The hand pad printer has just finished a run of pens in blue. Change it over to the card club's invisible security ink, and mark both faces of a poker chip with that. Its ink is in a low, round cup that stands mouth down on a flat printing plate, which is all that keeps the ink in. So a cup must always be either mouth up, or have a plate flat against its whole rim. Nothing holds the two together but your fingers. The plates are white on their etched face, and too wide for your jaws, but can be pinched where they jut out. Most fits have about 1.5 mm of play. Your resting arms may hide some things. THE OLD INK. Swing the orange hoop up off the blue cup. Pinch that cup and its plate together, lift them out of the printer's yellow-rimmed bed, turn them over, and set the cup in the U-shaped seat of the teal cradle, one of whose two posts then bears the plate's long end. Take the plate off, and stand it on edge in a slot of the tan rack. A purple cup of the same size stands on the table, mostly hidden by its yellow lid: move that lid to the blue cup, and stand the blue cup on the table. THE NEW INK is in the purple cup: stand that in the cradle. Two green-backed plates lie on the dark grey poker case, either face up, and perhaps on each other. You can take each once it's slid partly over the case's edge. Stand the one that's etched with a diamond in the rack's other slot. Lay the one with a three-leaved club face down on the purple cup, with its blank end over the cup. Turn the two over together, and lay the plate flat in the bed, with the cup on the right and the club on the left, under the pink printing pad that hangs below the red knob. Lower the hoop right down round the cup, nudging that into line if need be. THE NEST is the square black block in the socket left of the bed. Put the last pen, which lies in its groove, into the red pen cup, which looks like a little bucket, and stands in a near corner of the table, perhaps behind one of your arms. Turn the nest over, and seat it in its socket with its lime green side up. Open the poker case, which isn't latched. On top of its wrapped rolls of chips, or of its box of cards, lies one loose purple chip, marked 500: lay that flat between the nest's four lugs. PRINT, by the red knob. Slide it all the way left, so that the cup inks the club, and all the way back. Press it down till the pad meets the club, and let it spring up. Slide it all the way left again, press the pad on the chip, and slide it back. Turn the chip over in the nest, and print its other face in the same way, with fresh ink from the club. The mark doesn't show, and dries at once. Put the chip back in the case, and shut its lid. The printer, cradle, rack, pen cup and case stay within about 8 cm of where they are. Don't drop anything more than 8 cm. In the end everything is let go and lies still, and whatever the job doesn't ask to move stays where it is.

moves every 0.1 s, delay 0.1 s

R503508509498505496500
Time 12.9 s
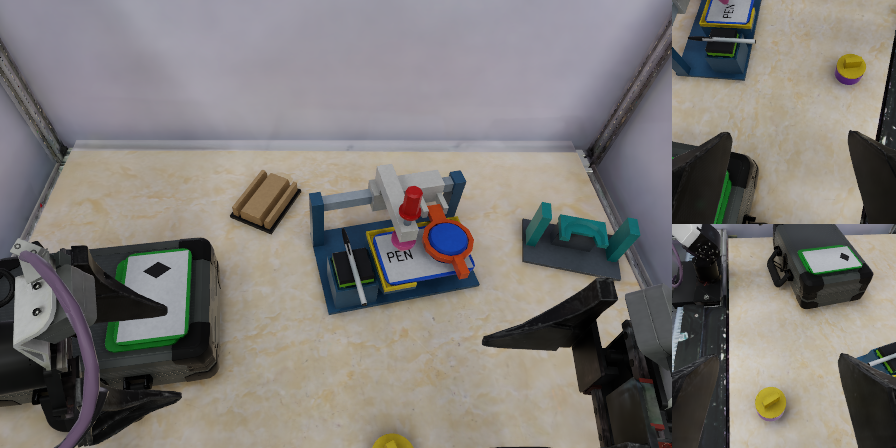C553 R533601282401510513513496599087 L463612295588533533534504406087

R506516519496509493500
R513534541491521486486
R519550559487531480487
R524563574486541478480
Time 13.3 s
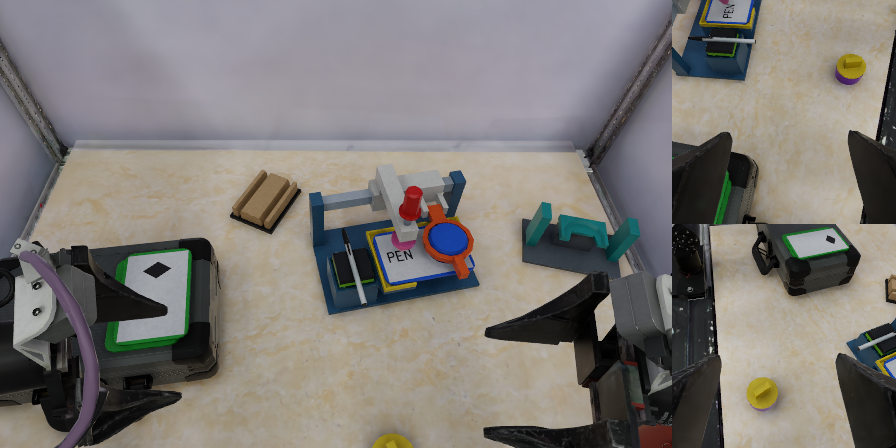C553 R535606289404518523523499597079 L463612295588533533534504406087

R528568582487547479489
R532566588492554483482
R535560593497559487490
R536553594504562493483
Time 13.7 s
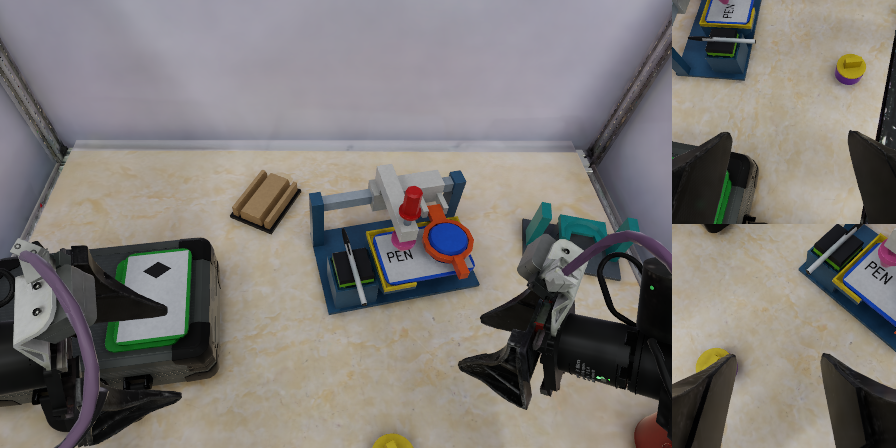C553 R541630309426544550558506581057 L463612295588533533534504406087

R536545596510563498490
R533527583515555501489
R528507570519546504500
R518481551521531505500
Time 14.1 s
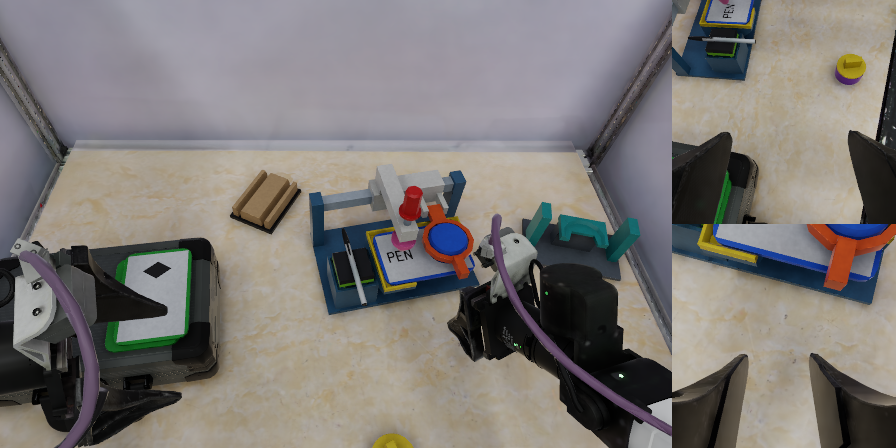C553 R550655329464556575591501542042 L463612295588533533534504406087

R510471535519519506500
R505473521514511505500
R502480513510506504500
R500485508507504503500
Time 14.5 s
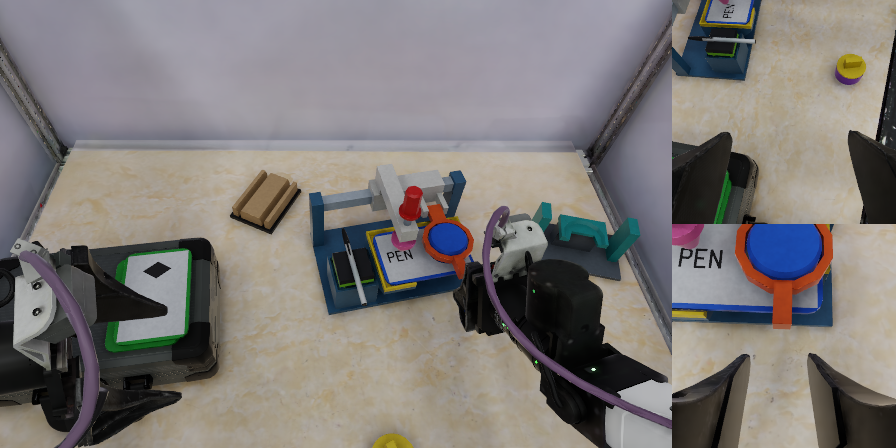C553 R553652338478546586597500525041 L463612295588533533534504406087

R499488506506502502500
R499490504505502501500
R499493503503501501500
R500496501
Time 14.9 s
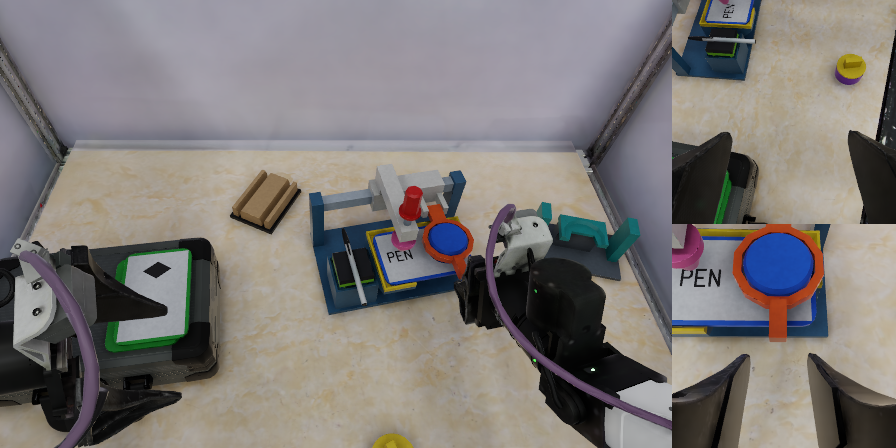C553 R553649340480541589598500522041 L463612295588533533534504406087

hold
hold
hold
hold
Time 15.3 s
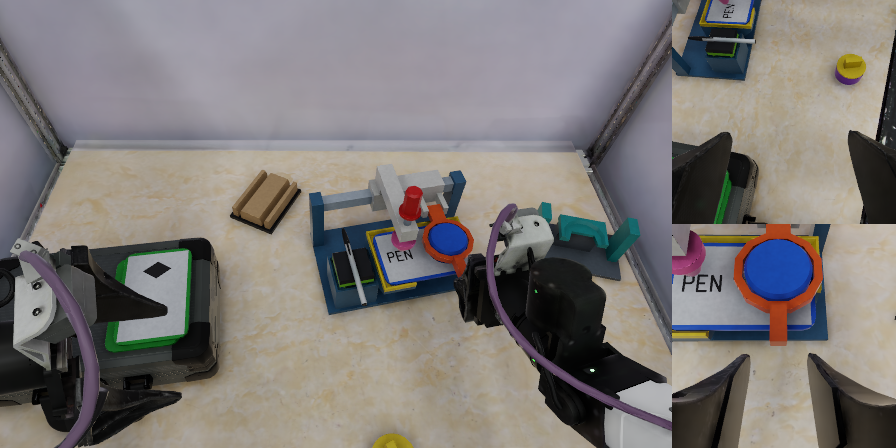C553 R553649340480540589598501522041 L463612295588533533534504406087

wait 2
R500502499
R500505502
R499508504
R498513508498499500495
R498516511497499500495
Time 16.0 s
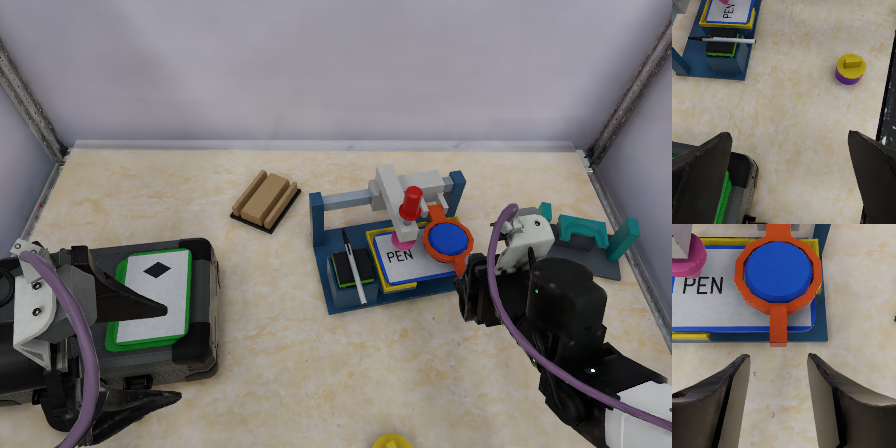C553 R553649341480540590598501522040 L463612295588533533534504406087

R497516511
R496510511
R496503512
R497499511
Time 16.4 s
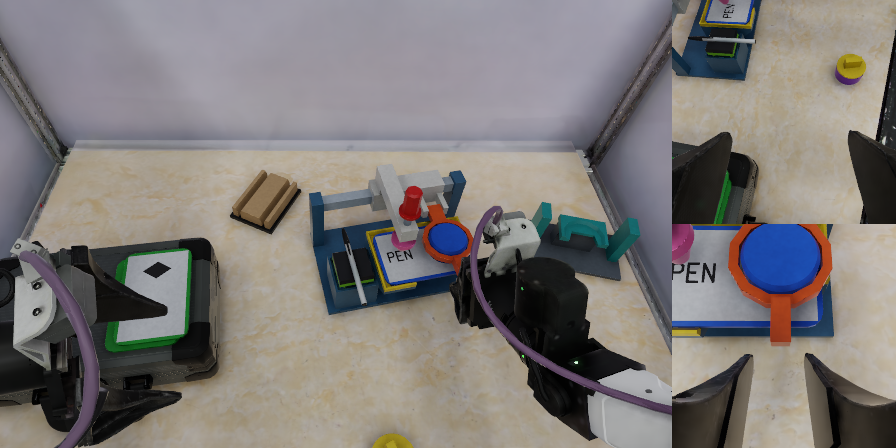C553 R552655342480544588598500522036 L463612295588533533534504406087

R497500511
R497501512
R497502513501499501500
R498501511
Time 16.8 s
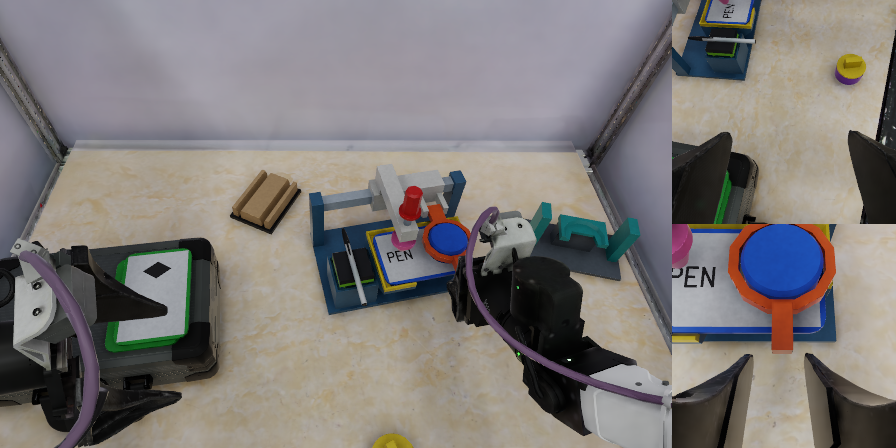C553 R552656343480544588598500522036 L463612295588533533534504406087

R498497510
R499493510
R499492510
R499493509
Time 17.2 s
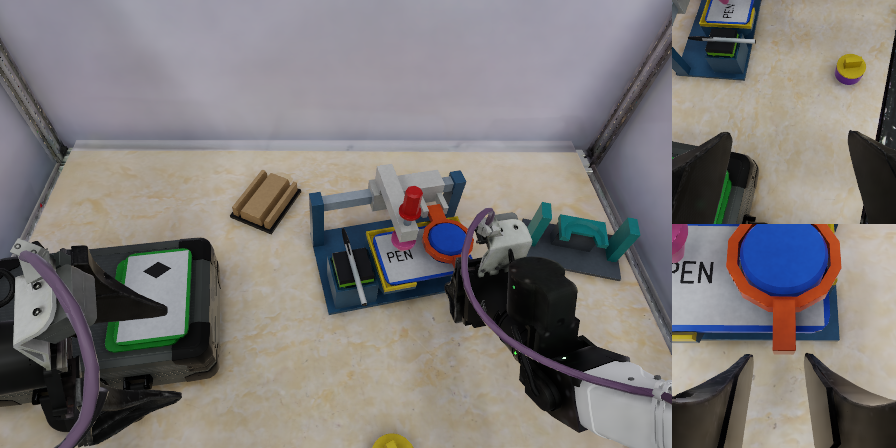C553 R551658343480544587597501522036 L463612295588533533534504406087

R499493509
R499493509502500501495
R499493507502500501495
R499495504501500500495
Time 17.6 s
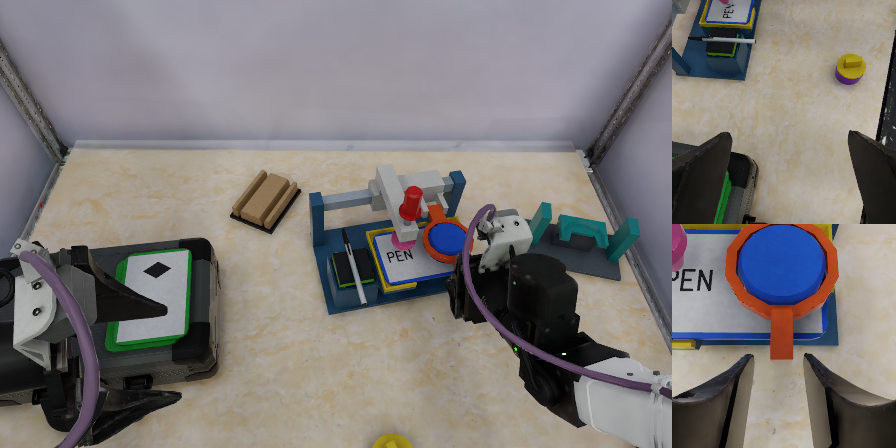C553 R551657345479543588597501522033 L463612295588533533534504406087

R500499501500500500495
R500501500500500500495
R500502499499500500495
R500502499499500500495
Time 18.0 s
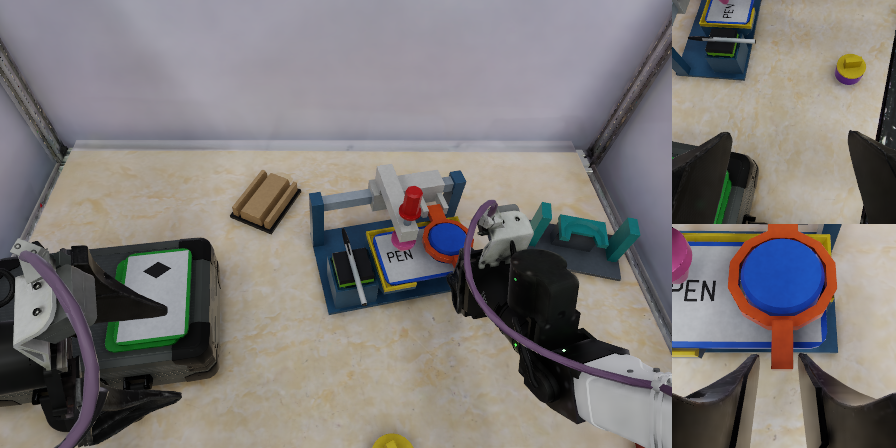C553 R551656346479542588597501523027 L463612295588533533534504406087

R501502499499500500495
R500502499499500500495
R501502499499500500495
R500502499499500499495
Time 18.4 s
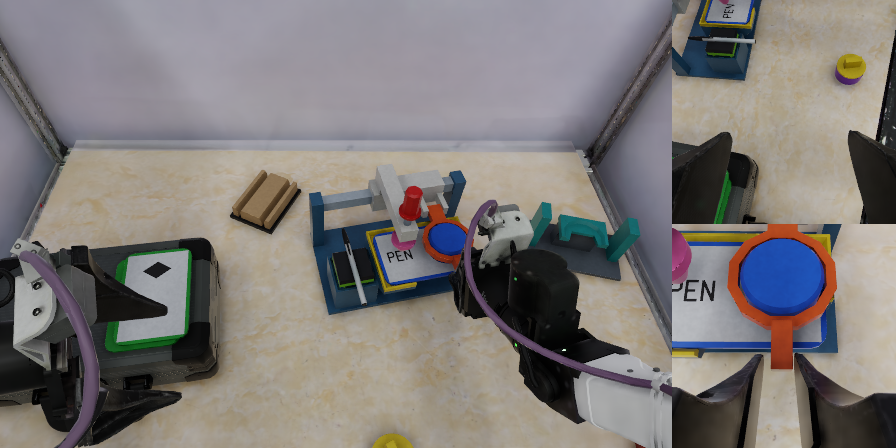C553 R551656346479542588597502523020 L463612295588533533534504406087

R500502499499500500495
R500502499499500500495
R499501499499500500495
R499501498499500500495
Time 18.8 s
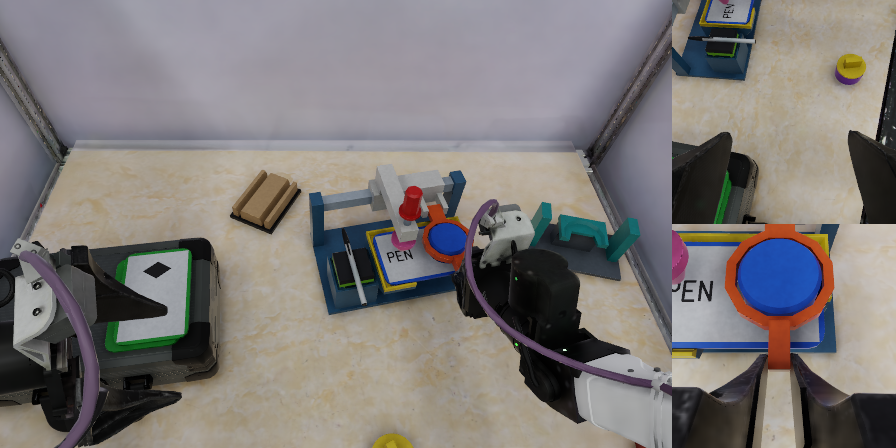C553 R552656346479542588598501522014 L463612295588533533534504406087

R499501498499500500495
R499502499499500500495
R500501499499500500508
hold
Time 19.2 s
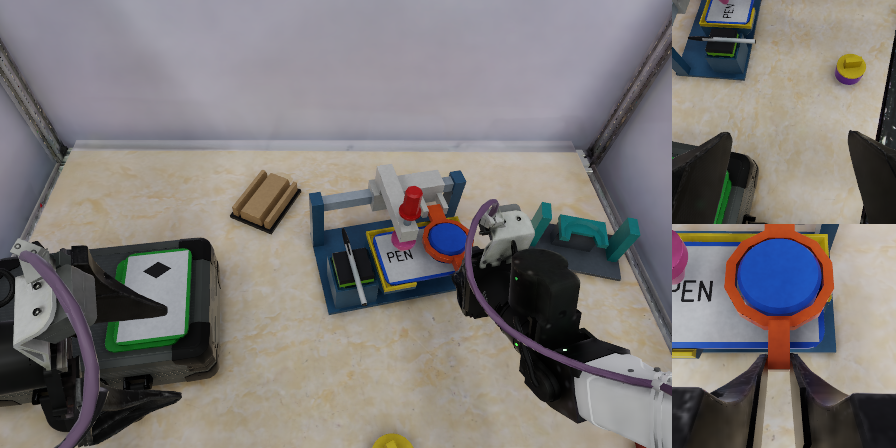C553 R552656346479542588598501522014 L463612295588533533534504406087

hold
hold
hold
hold
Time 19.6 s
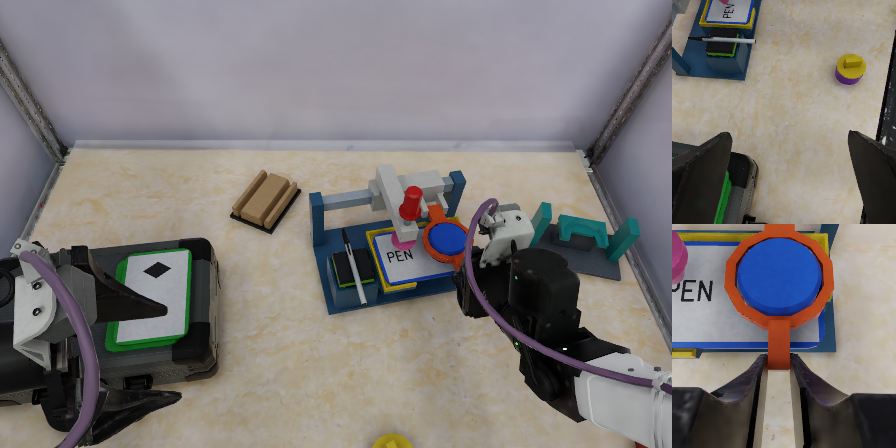C553 R552656346479543588598501522014 L463612295588533533534504406087

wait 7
R500498499
R500495499
R500488500498500499500
R500481501
R500473503497500499500
R500466505
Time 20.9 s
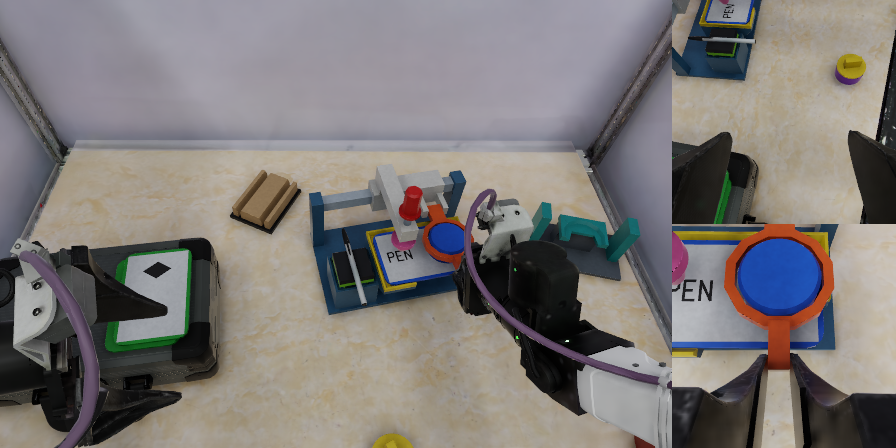C553 R552654346480546586598501522014 L463612295588533533534504406087

R499459510499500500500
R498455514500500500500
R496452520499500500500
R494450526500499500500
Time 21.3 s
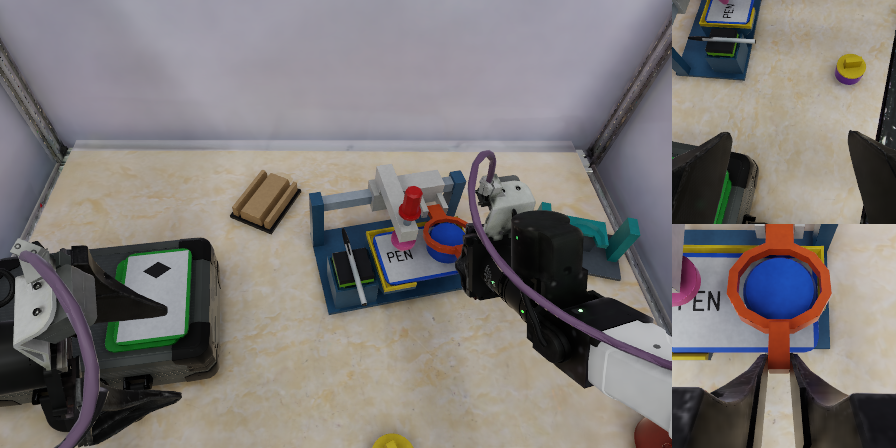C553 R551647348481553583598501522014 L463612295588533533534504406087

R493453533499499500500
R493462536497499499500
R492470539496499499500
R492476541495499499500
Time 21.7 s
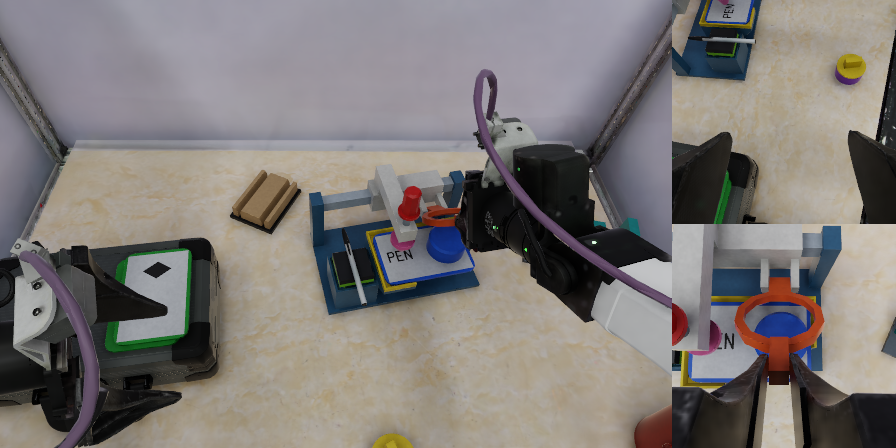C553 R549632357481555582598501522014 L463612295588533533534504406087

R495487530496499499500
R495493531496499499500
R495497531495499499500
R495498530496499499500
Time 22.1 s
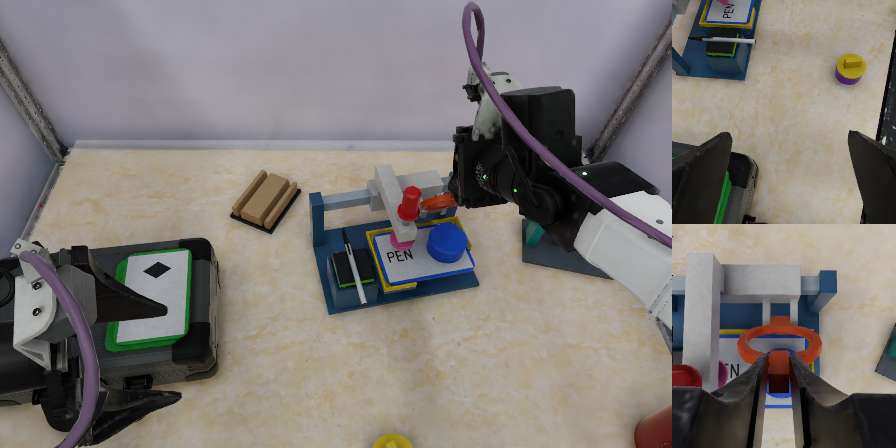C553 R546626367482558579598501522014 L463612295588533533534504406087

R495502531496499499500
R496506524496499499500
R496507524496499499500
R497508519497499499500
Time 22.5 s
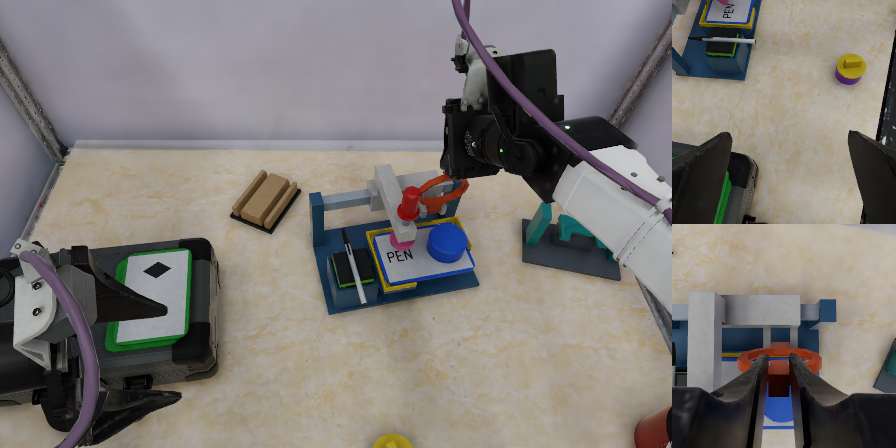C553 R544624376482561577598502522014 L463612295588533533534504406087

R498509515497499499500
R499510513497499499500
R499510514497499499500
R499510514497499499500
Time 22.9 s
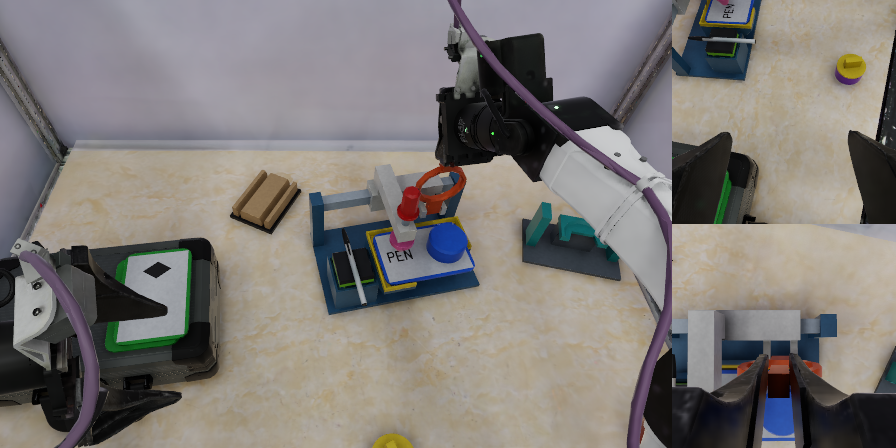C553 R543624381482562576598502522014 L463612295588533533534504406087

R499510512497499499500
R500510508
R500510509
R500510510
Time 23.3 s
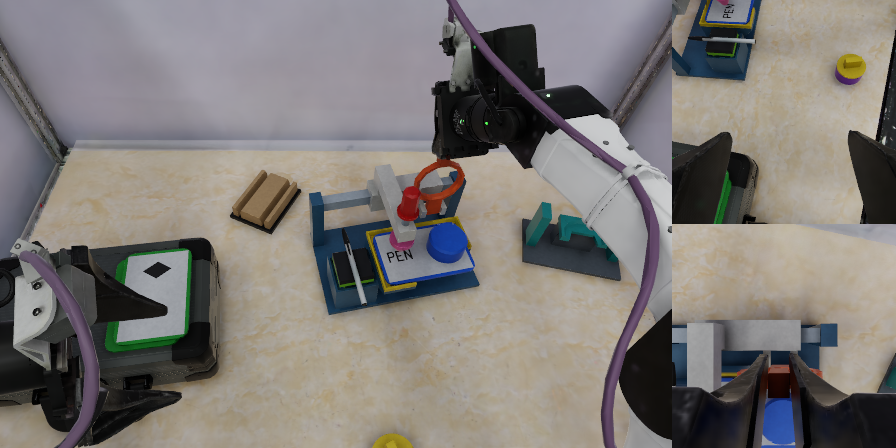C553 R542625384482564575598502521014 L463612295588533533534504406087

R500510510
R500510508
R501509505
R501509504
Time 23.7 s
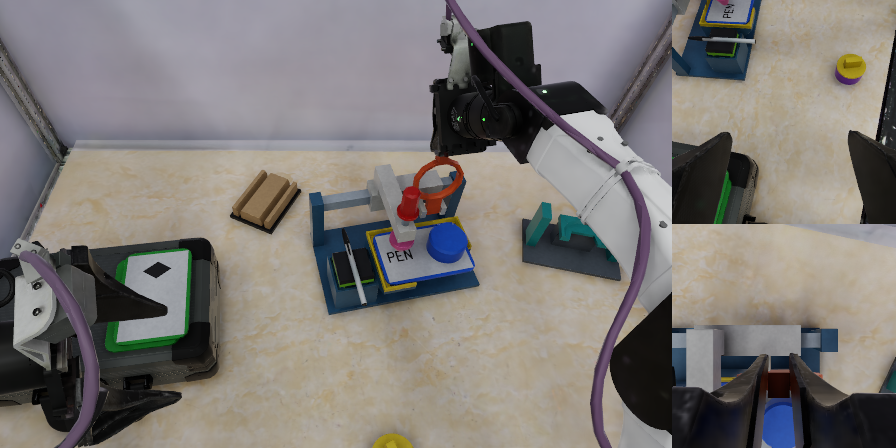C553 R542625385482564575598502521014 L463612295588533533534504406087

R501509504
R501509503
R501508502
R501508501
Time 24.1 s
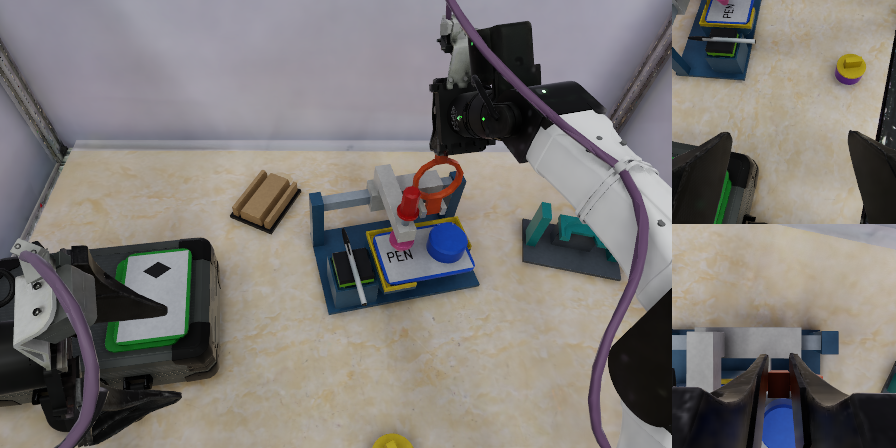C553 R542625386482564575598502522014 L463612295588533533534504406087

R501508500
R501507499
R502507498497500498500
R502506497497500498500
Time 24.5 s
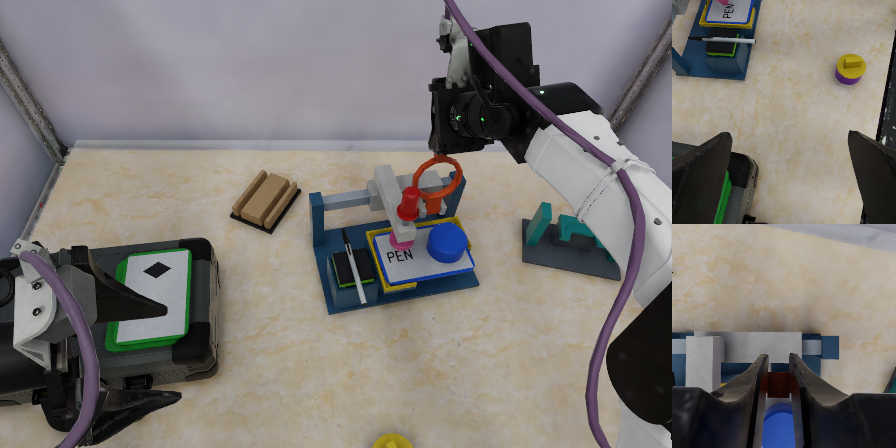C553 R542625387481563575597502522014 L463612295588533533534504406087

R502506497497500498500
R502505496497500499500
R502505496497500499500
R502505495497500499500
R502505496497500499500
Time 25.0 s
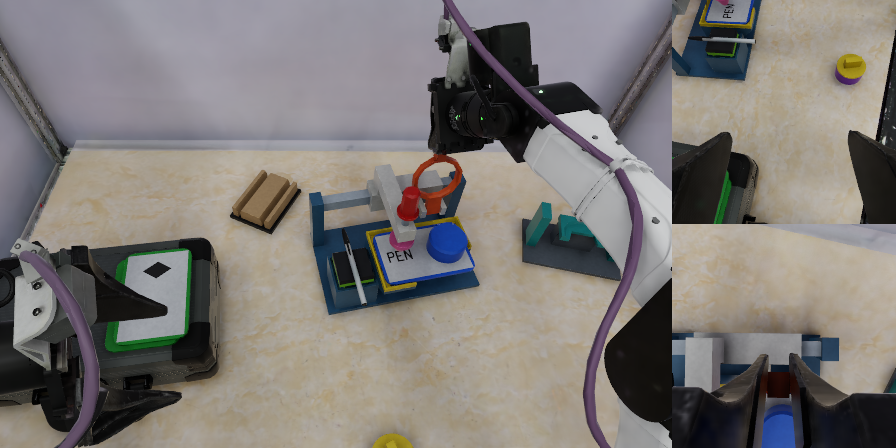C553 R541626387481563575597502523014 L463612295588533533534504406087

R502505496
R501505496
R501504497
R501504497
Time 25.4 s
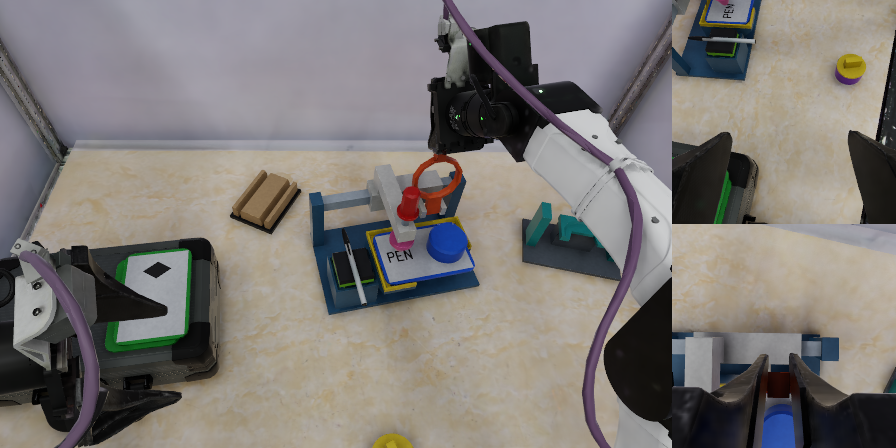C553 R541626387481563575597502523014 L463612295588533533534504406087

R501504497
R501504497
R501504497
R501503497
R501503497
R501504497
R501504497
R501503497
R501503497
R501504497498500500530
R501503497499500500530
R499496503502500501523
R494494505504499501500
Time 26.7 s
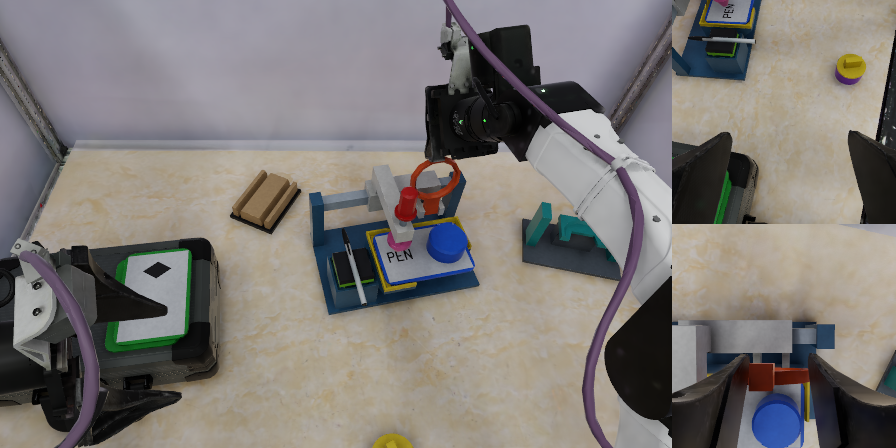C553 R544628385483567572598501522043 L463612295588533533534504406087

R494494504503499501500
R495494504503500501500
R496495504503500501500
R498492497503500501500
R500490490503500501500
R504485471
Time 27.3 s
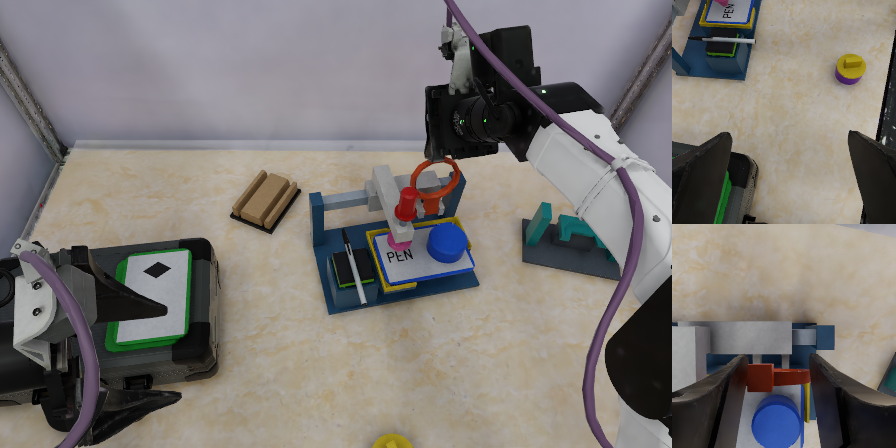C553 R544629386483567573598502522043 L463612295588533533534504406087

R508477452
R511475442502503508500
R513474444503506516500
R512475459507512532508
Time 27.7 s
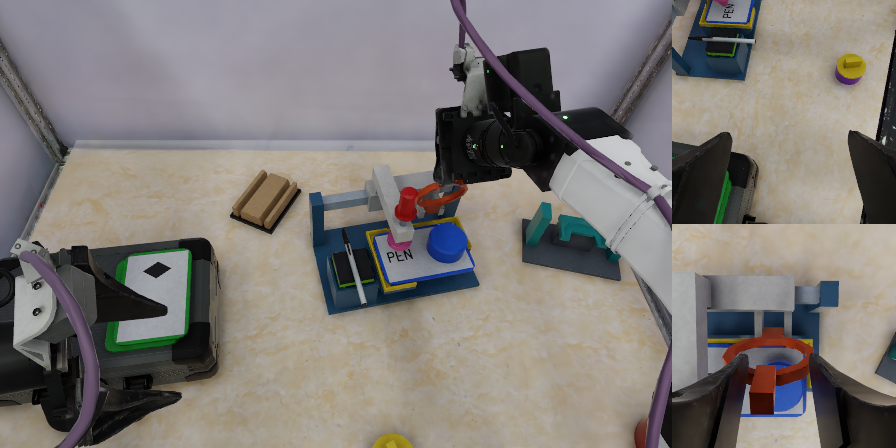C553 R547630371482570569598504521043 L463612295588533533534504406087

R510470474512517545508
R512471486516521556511
R508470493518521562506
R507475495519519564510
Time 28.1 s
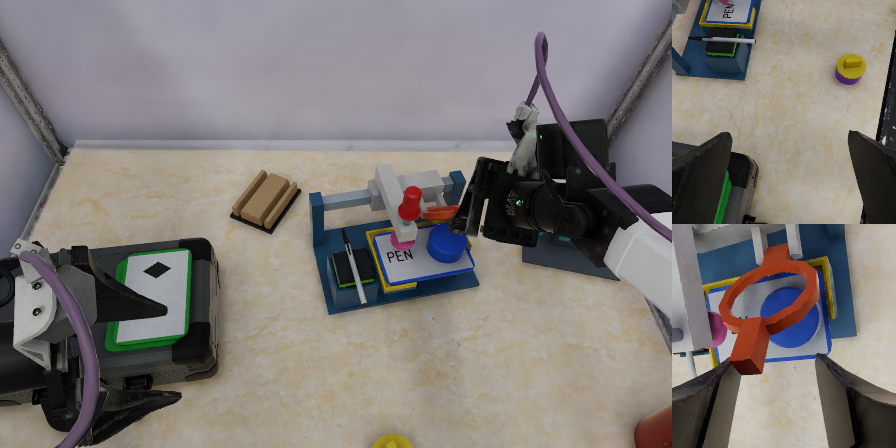C553 R552640353470569566592538502055 L463612295588533533534504406087

R510477497519517565506
R515486497518514564511
R512491494518509564508
R503492500520502557510
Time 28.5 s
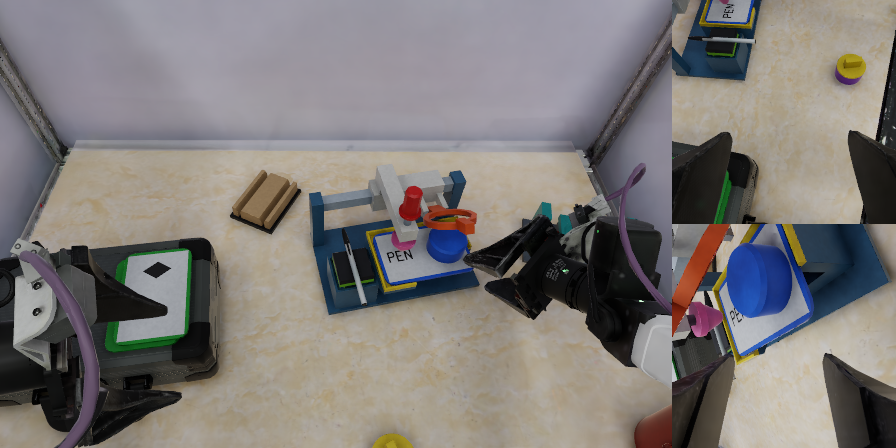C553 R558653344456551574555580477066 L463612295588533533534504406087

R500500501520499553505
R493498510521497543500
R488492520523497534500
R485481524525497525500
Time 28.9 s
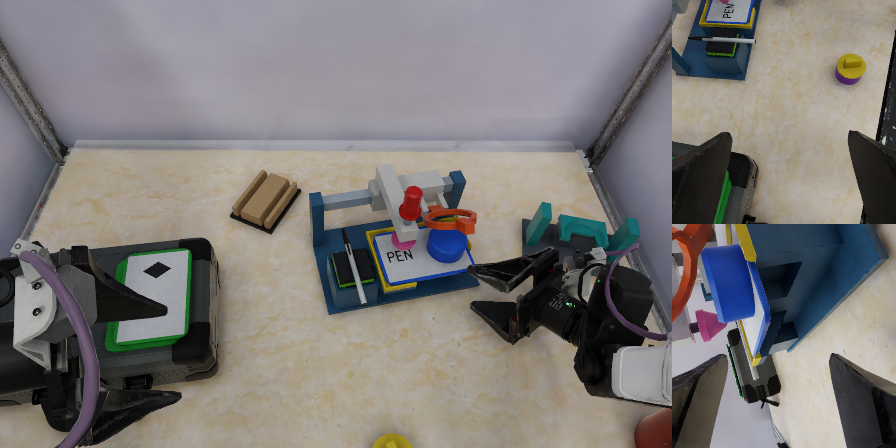C553 R557663344444534576521594473073 L463612295588533533534504406087

R484473526526497517500
R488463522526498511500
R491452520527498505500
R496456516521498502500
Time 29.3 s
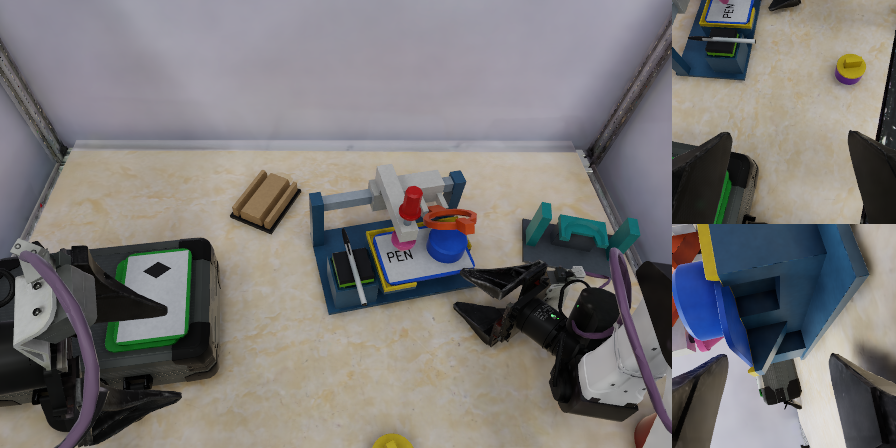C553 R554668347441520578504597478073 L463612295588533533534504406087

R499459515519499500500
R499464514518499499500
R499465514517499499500
R499468512516498498500
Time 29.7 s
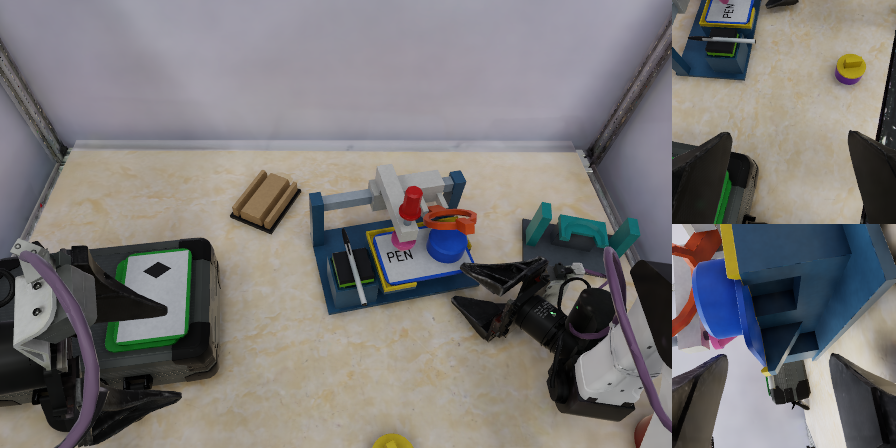C553 R554665348440515579501598482073 L463612295588533533534504406087

R499474508513499498500
R499482503509499498500
R499487501506499499500
R500492501504500499500
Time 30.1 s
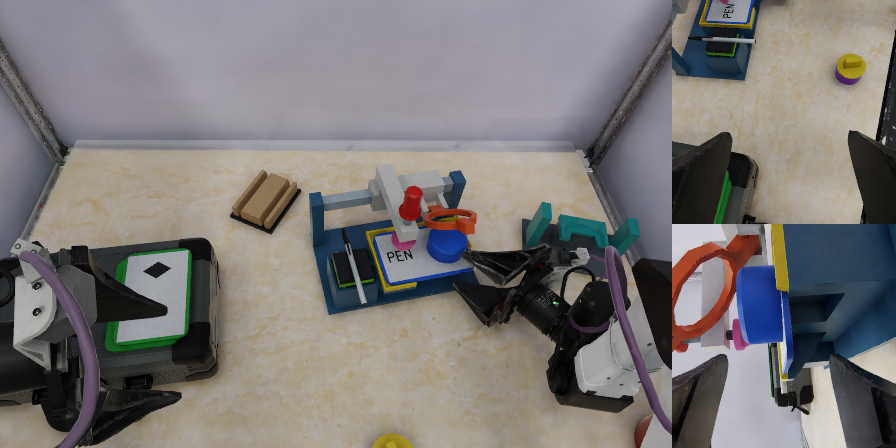C553 R553659350439507579502600493073 L463612295588533533534504406087

R500497501
hold
hold
hold
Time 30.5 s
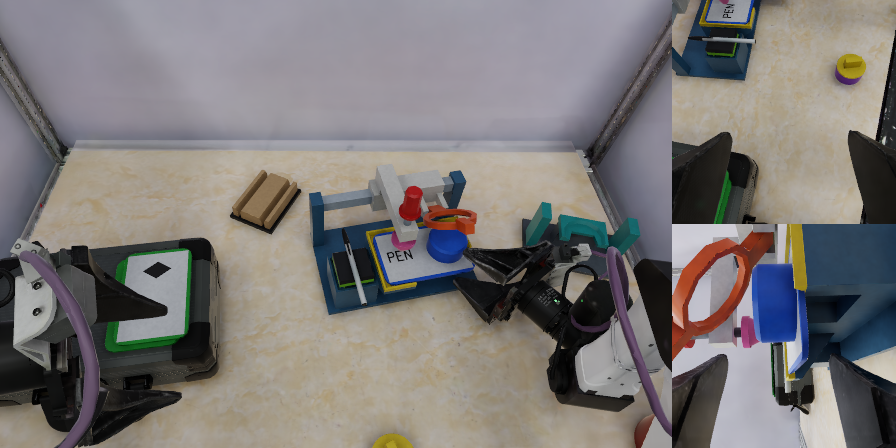C553 R553657350439505579502600495073 L463612295588533533534504406087

hold
R499501503
R498501505
R493501511501500501500
R491502515
R493505514
R494510512497502502494
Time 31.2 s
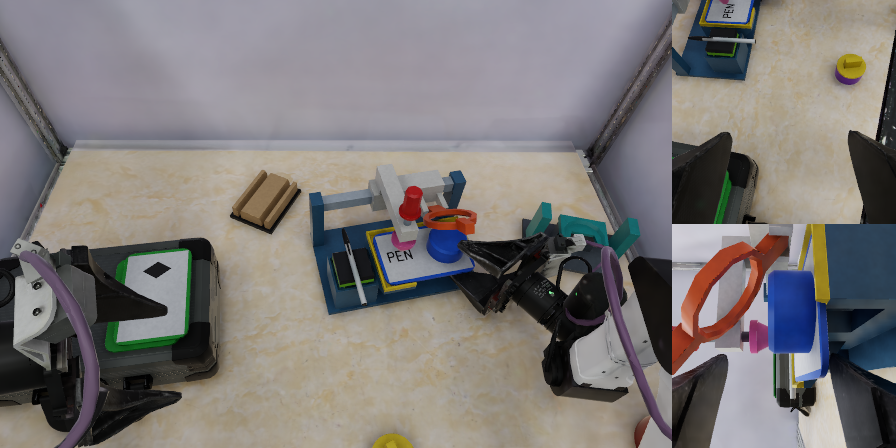C553 R550654353437502578503600500073 L463612295588533533534504406087

R497515510495502503494
R497516510495502503495
R497515510496502503500
R497513509496502502500
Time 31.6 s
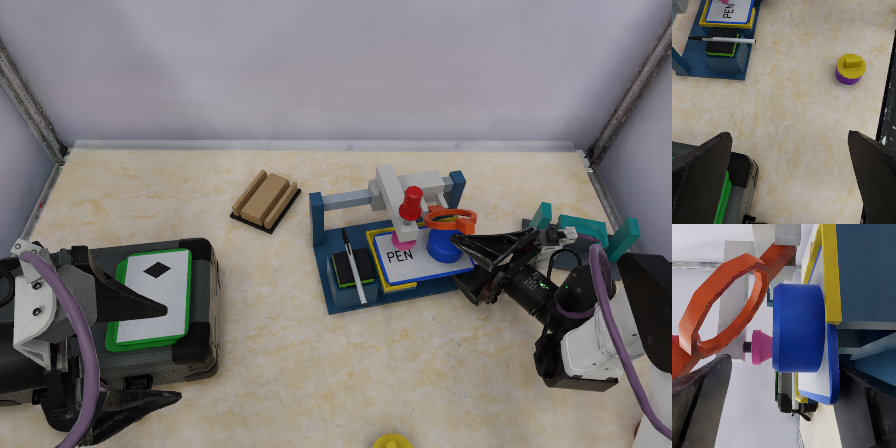C553 R548655356437500578502600501068 L463612295588533533534504406087

R497512508497502502500
R497511509497502502500
R499512507497502502500
R501513504496502502500
